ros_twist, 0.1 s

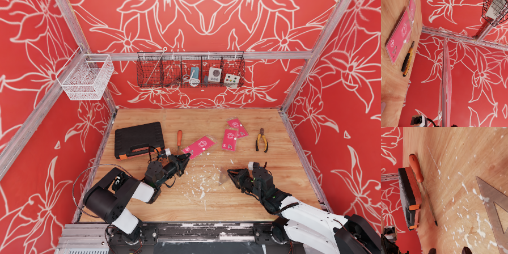R 237 -128 84, 68 58 -46, -34 -31 -89, 22. L 295 72 146, 66 -75 -3, 17 12 98, 9. Camera -133 58 875, 64 0 -77, 0 -100 -1

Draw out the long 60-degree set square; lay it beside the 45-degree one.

right_twist: {linear: {x: 0.062, y: 0.136, z: 0.206}, angular: {x: 0.16, y: -0.21, z: 0.02}}
right_gripper: {position: 0.022}
left_twist: {linear: {x: 0.008, y: 0.006, z: 0.059}, angular: {x: 0.45, y: -0.63, z: 0.00}}
left_gripper: {position: 0.003}
